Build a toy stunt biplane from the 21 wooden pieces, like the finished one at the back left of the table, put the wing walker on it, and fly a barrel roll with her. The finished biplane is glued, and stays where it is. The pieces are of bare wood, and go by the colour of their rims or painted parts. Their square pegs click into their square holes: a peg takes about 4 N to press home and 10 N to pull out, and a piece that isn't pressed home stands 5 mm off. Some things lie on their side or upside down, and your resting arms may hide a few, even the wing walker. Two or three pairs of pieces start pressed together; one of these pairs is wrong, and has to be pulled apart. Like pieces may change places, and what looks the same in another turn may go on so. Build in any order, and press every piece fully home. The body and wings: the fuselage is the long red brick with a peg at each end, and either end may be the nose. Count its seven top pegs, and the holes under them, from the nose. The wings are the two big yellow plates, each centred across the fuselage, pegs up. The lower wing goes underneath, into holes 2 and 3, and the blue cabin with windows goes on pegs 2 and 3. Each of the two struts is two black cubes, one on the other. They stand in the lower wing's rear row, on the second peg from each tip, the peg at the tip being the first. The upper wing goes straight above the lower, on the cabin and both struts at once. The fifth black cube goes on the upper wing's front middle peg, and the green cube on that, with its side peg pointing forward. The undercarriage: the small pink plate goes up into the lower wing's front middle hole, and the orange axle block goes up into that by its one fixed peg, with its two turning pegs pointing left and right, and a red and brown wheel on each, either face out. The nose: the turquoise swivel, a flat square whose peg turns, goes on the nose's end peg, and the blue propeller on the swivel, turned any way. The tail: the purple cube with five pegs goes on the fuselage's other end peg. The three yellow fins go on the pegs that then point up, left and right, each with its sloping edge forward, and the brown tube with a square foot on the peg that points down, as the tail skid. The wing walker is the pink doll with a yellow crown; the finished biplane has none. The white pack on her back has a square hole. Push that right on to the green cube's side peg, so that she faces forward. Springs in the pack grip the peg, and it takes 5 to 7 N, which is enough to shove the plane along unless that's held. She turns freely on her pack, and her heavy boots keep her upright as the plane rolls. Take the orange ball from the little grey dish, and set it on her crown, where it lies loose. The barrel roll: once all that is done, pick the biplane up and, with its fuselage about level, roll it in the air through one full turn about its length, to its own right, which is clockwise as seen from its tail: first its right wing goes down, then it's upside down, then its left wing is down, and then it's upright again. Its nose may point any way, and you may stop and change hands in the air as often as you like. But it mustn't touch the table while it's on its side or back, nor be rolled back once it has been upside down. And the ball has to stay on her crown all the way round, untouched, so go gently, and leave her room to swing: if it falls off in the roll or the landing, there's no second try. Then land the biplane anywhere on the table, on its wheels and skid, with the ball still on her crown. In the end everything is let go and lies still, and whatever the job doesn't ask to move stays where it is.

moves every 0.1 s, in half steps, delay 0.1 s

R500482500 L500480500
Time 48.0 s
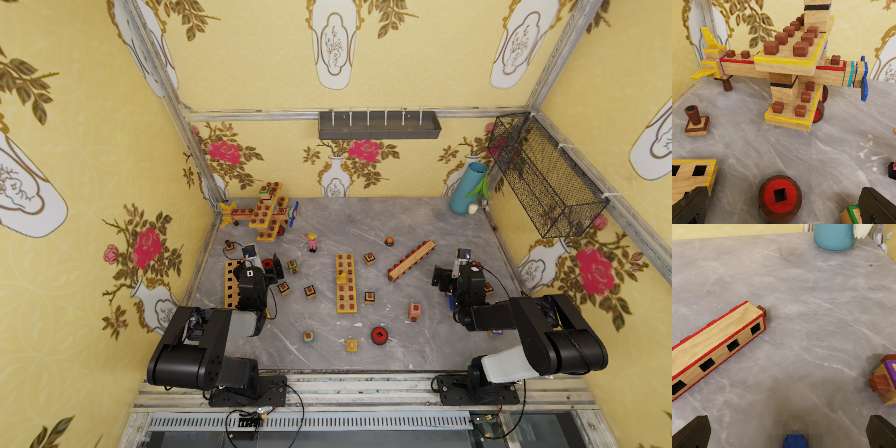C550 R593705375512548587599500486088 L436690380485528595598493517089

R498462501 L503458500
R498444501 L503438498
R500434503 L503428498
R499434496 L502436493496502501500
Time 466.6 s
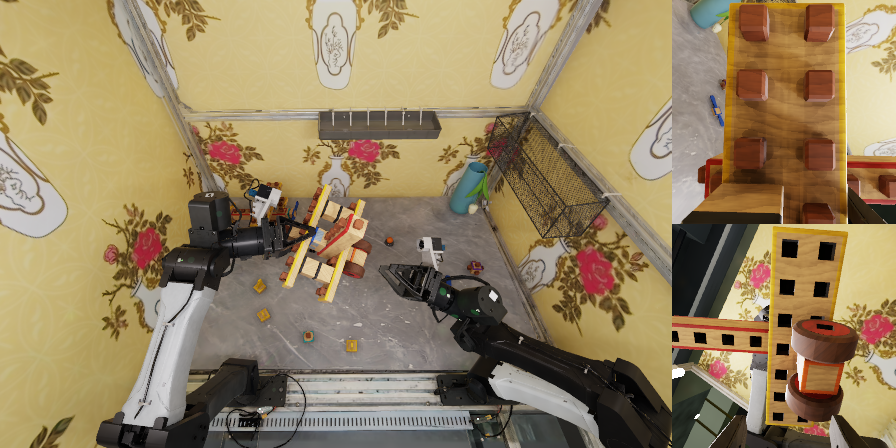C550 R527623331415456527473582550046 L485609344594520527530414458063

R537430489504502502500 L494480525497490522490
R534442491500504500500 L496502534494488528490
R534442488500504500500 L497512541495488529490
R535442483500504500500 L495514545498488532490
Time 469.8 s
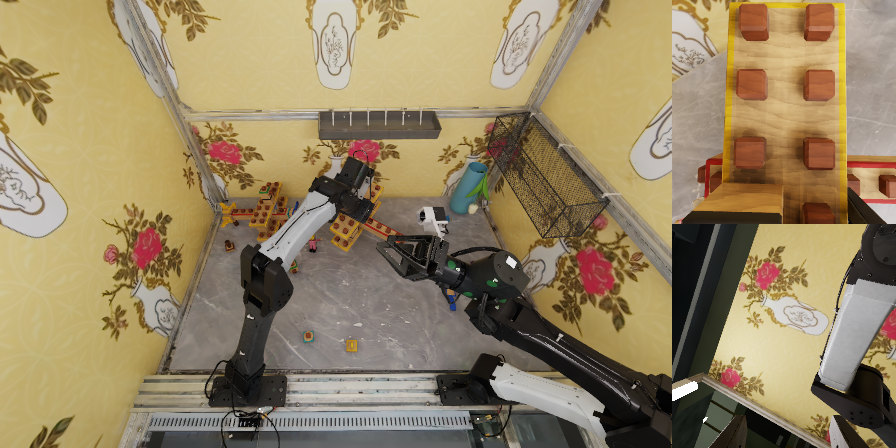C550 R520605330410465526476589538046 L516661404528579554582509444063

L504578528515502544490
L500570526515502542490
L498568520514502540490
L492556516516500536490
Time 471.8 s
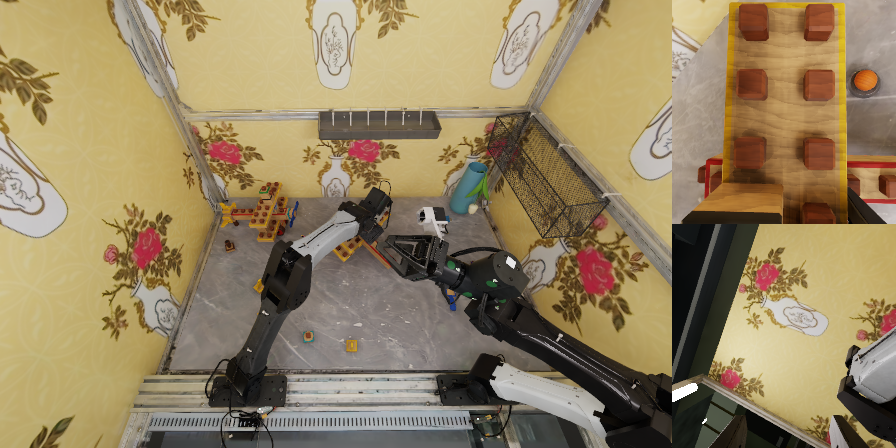C550 R520605330410465526476589538046 L523687407511581558570535437063

L482502506506494511490
L487498506505496506490
L492498503
L496498501
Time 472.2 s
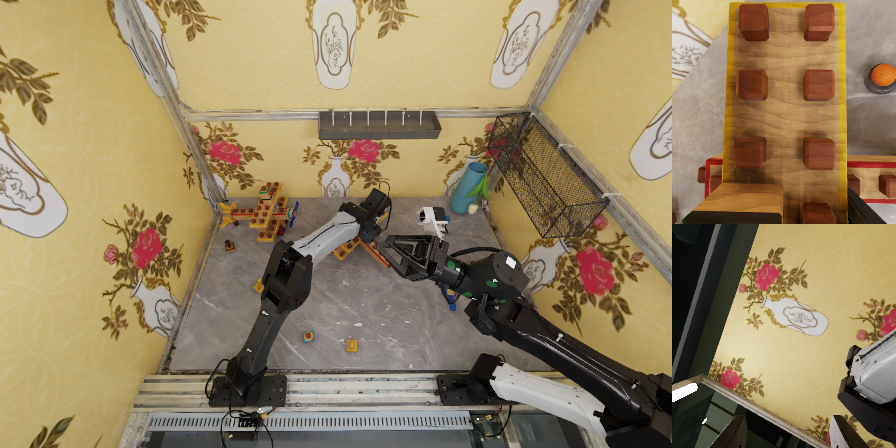C550 R520605330410465526476589538046 L520687408506580560569540440063

L497496500
L500494500
L501492502
L500492500
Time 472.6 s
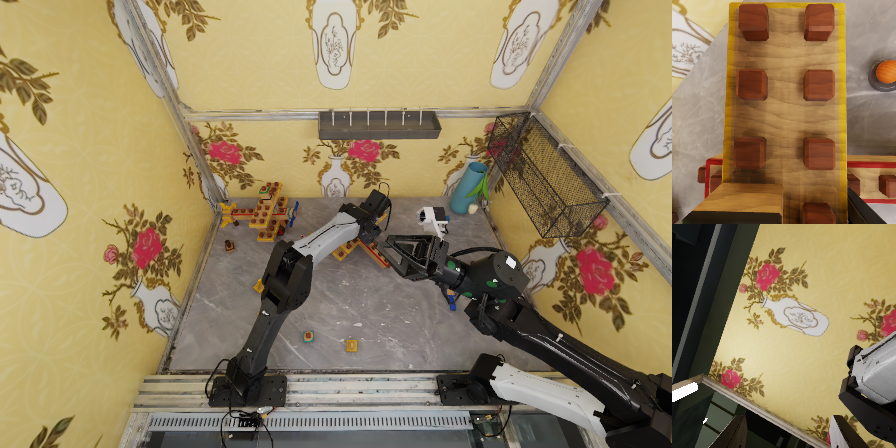C550 R520604330410465526476589538046 L520688408505580560569540440063

L502492499
L500492500
L500494500
L500494500
L500494500
L500500500
L497506500
L496510501499498498490
L496506501
L498502501
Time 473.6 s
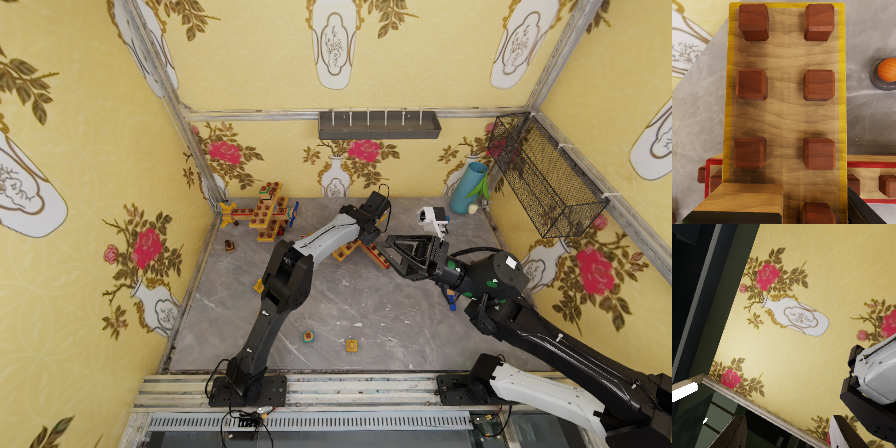C550 R520604330410465526476589538046 L520689408505580560569541440063

L500506500
L500504500
L500504500
L500504500
L502504499
L502504499
L500504500
L500504500
L502504499
L502504499
L502504499
L502504499
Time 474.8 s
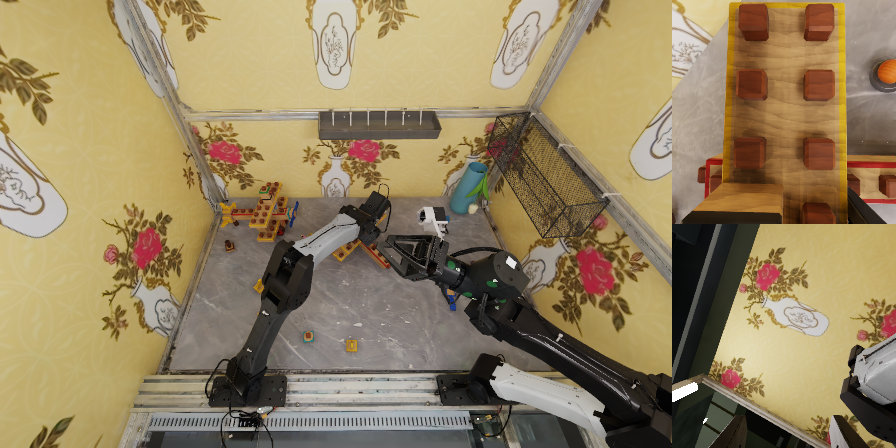C550 R520604330410465526476589538046 L520689408505580560570540441063

L500504497
L500504497
L502502499500500500517
L502498499500500500517
L502498499500500500516
L494508492495500504500
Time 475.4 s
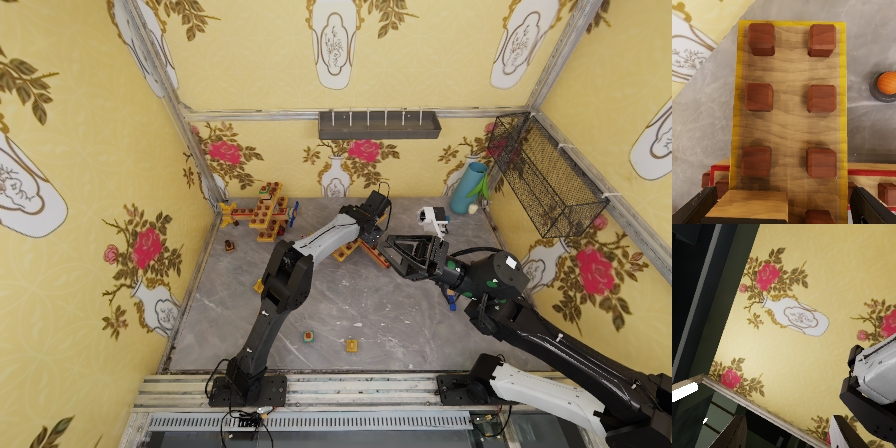C550 R520604330410465526476589538046 L521688410507577563571540442079

L490506475491502507500
L489498457487502510500
L482480445487504510500
L478466436487506510500
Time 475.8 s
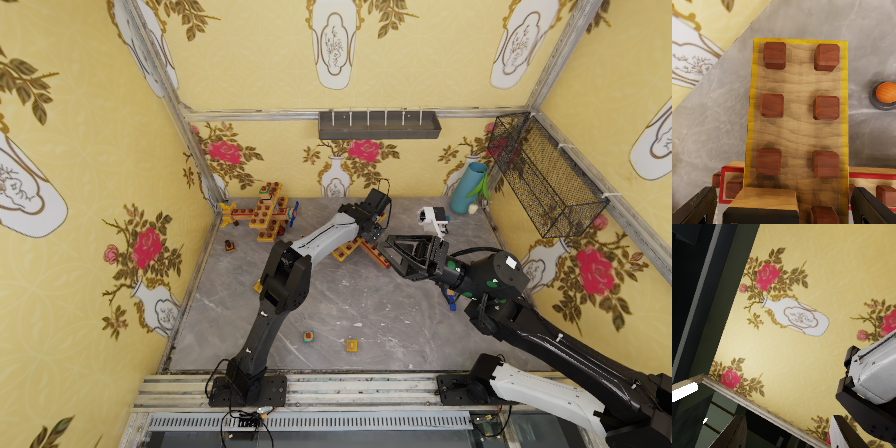C550 R520604330410465526476589538046 L521684409509576564572540443079

R497510528492508496539 L466458438486514508485
R495522555484514492539 L454458445483522508485
R493526569479518489521 L451474454480526510491
R496532582474524487500 L433498464477520513500
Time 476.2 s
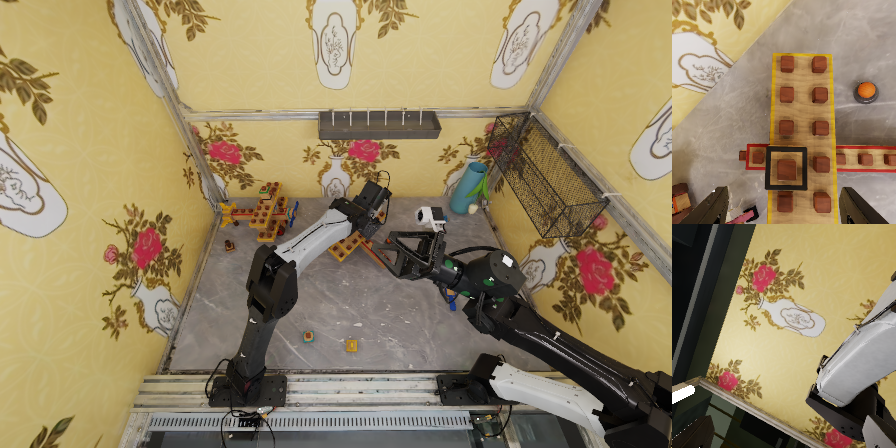C550 R518608334410469530480592535085 L519668403517574565569538438065

R502528583474526487500 L414520471474512518500
R505526580476526489500 L408536471472506520500
R509532582473526488500 L406544468471504521500
R512536583473526488500 L405548463471504518500
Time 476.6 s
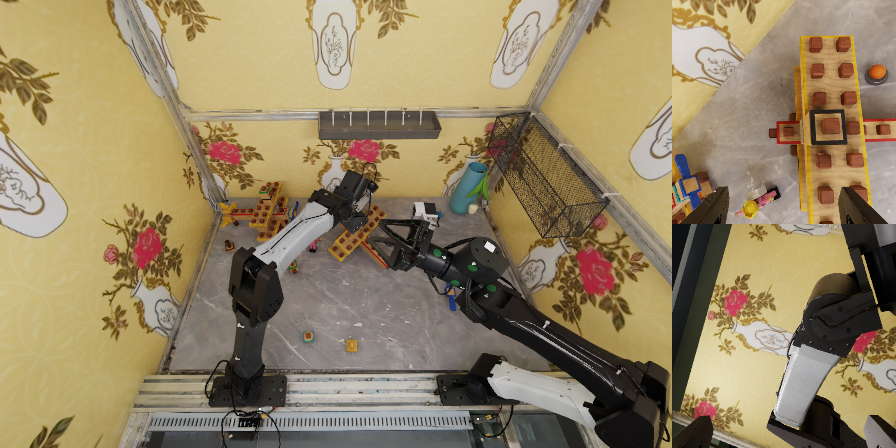C550 R518613345412479543490596526086 L506664402515577562568537437065

R514536583472528487500 L403550462471504518500
R518538580473528488500 L401552458471502515500
R520538576473528488500 L402552457470502514500
R522542577473528488500 L404554453470502514500
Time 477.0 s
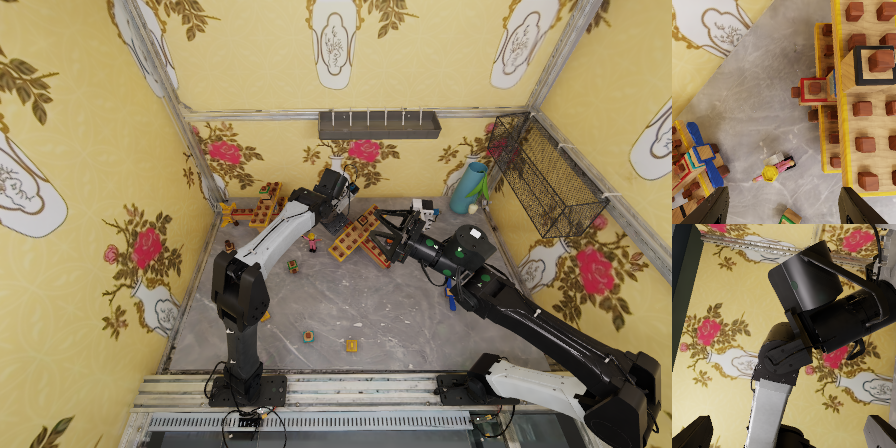C550 R519619355416490553498599517086 L493665400512581557568536436065

R525544577473528488500 L409554449470502511500
R530544576473528488500 L410558444469502509500
R533544574473528488500 L413558441468504508500
R535544570473528488500 L416558439469504506500
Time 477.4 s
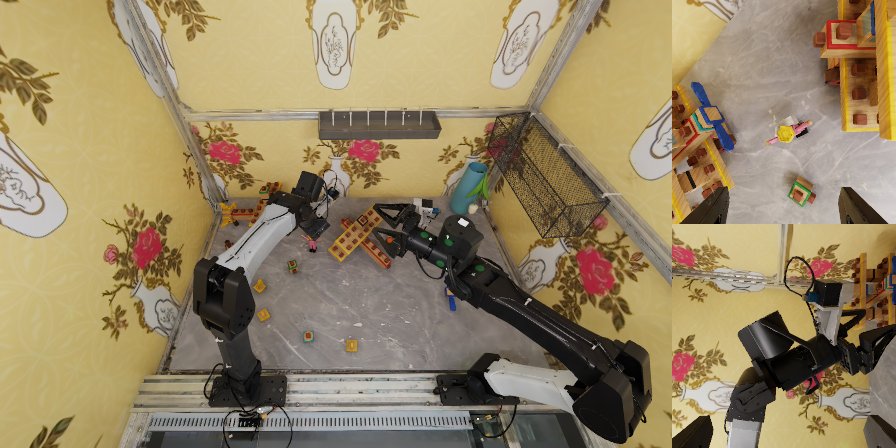C550 R522628366424504565508600502086 L476668396508585552570532436065

R536546568474530487500 L421560435468504505500
R539548566474530487500 L423562431468504502500
R542550563474530487500 L426562429469504499500
R546550561474530487500 L427564427470504498500
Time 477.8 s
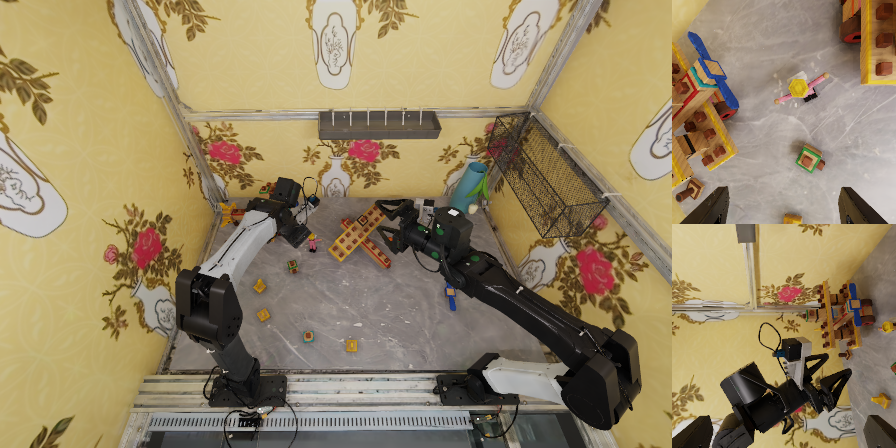C550 R526636375433517572514598490086 L462672390507588546572528436065

R547550560474530487500 L432564426469504496500
R550550557474530487500 L436564428471506492500
R553552555474530487500 L439566429474506490500
R557554552474530487500 L442570426476508486500
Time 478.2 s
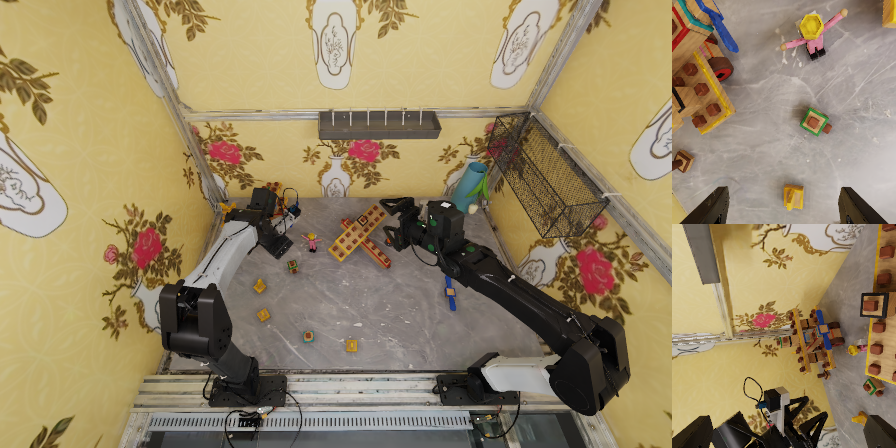C550 R531643382442529576519596478086 L451677383508591541574522437065

R557554549474530487500 L447570430481510482500
R559554545473530485500 L450568437487512477500
R559554543475530484500 L453568440489512473500
R564554539475530484500 L458570444496514470500
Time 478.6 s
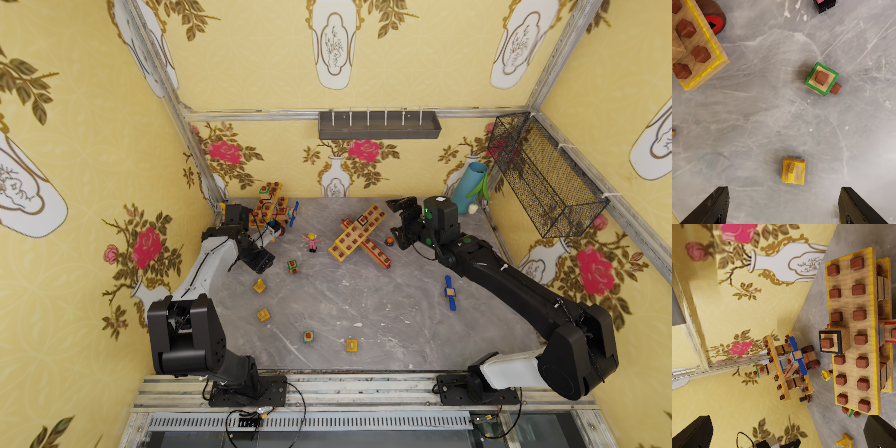C550 R538651389454541578522591465086 L438685374513591538577515438065

R567556536475530484500 L464568444502516468500
R570556534475530484500 L469568445508516468500
R573558531472532484500 L482574451502516473500
R579562529471534482500 L493582459494516477500
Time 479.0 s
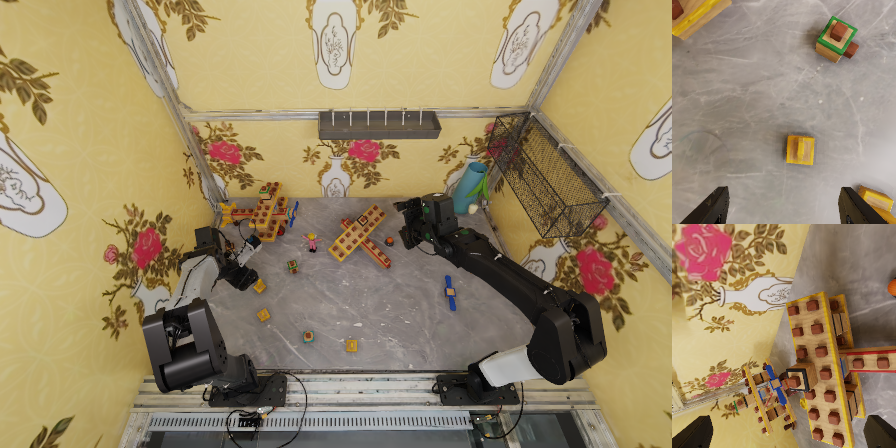C550 R546660394467553578524585452086 L427694367522588542580509440065

R571554523475530484500 L507576467488516481500
R576558516474530483500 L521576478486512483500
R580558514471532482500 L533572484486510486500
R574550513474530483500 L538562487486508486500
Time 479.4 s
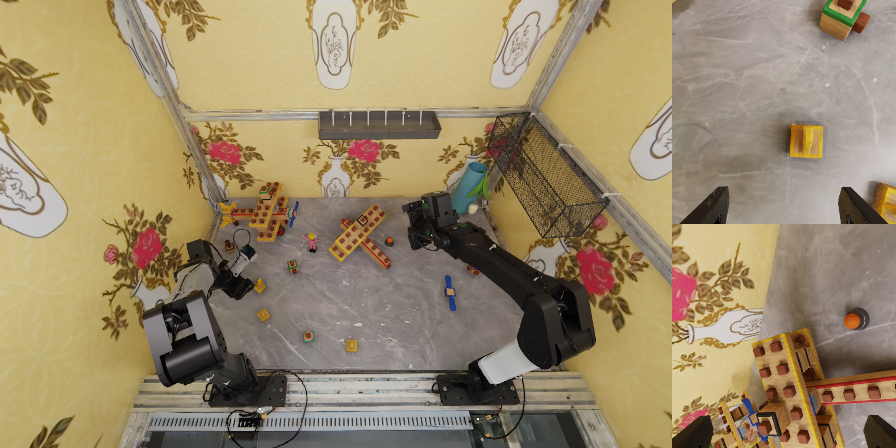C550 R556669397482566573523575438086 L424702366526586543578508438065

R579554509472530481500 L533548487486508486500
R584558503471530480500 L528536483486506486500
R580552501472528481500 L524532476484504487500
R584554497471530480500 L526532472483504485500
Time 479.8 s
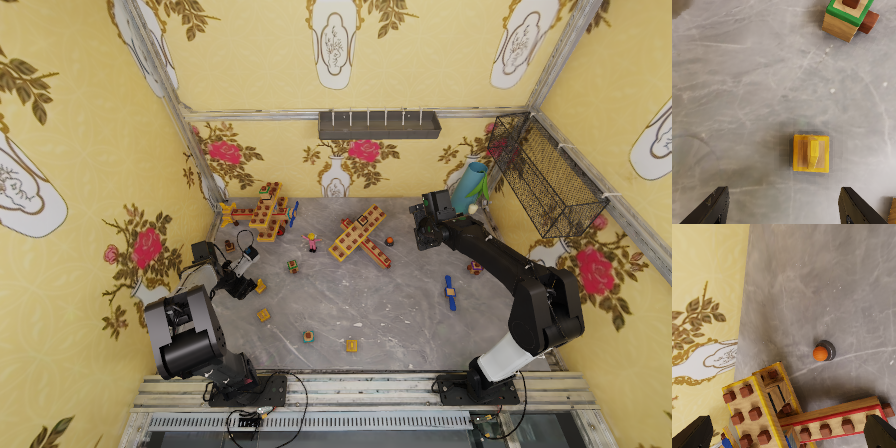C550 R564676399494574567521567429086 L425704368526585545577510437065

R588554492468530479500 L528534470480504485500
R579546491472528481500 L528534468480504485500
R584550484470530478500 L528534468479504483500
R589552478467530478500 L526530469480504485500
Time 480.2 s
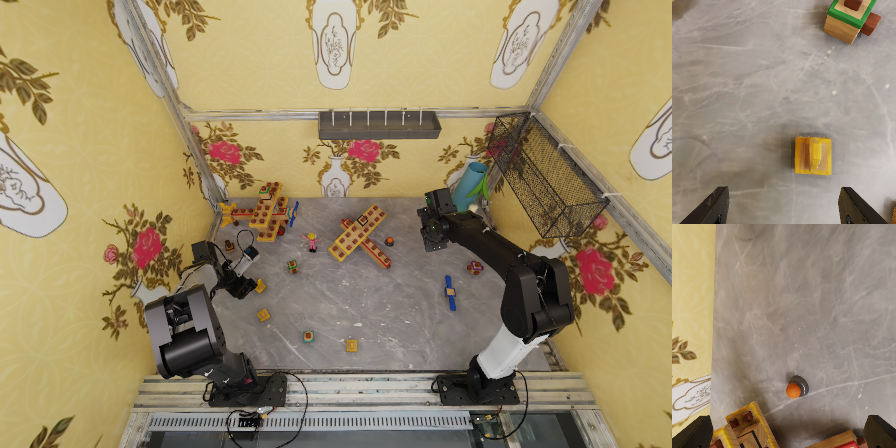C550 R574683399507581558518556419086 L425705368527585544577509436065

R579544478470526478500 L522522473486502488500
R587546472467528478500 L514512482492502493500
R591546467466528476500 L507504492
R580538470468526479500
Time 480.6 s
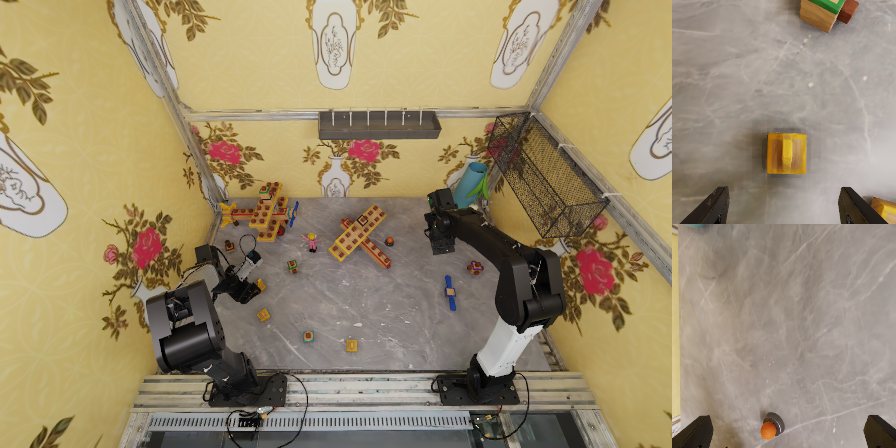C550 R583690398519587546513545412086 L428708365532587538576500435065

R587540462464528477500
R589540455462528474500 L497498502
R579534458467524478500 L497498502
R584536449463524476500 L497498502
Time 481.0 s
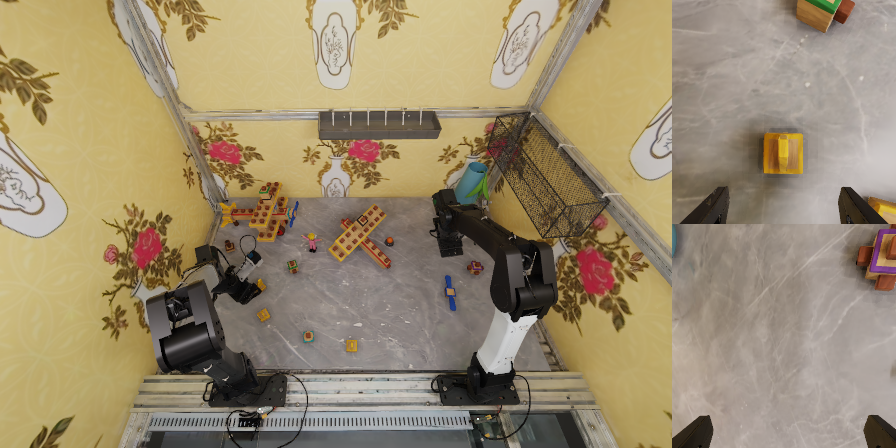C550 R595696395531590531506530405086 L428708364533587538576499435065

R588534443460524475500 L497498502
R578526451464522477500 L497498502
R576524448464522477500 L497498502
R569520448465518479500 L497498502
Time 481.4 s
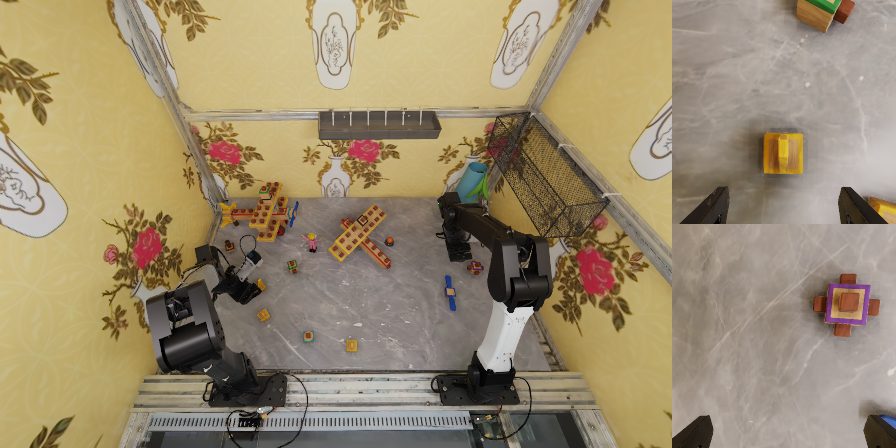C550 R603700392539590518501519402086 L428708364533587538576499435065

R564516449465518479500
R560514450467516480500
R548510457474514483500
R539510462479510486500
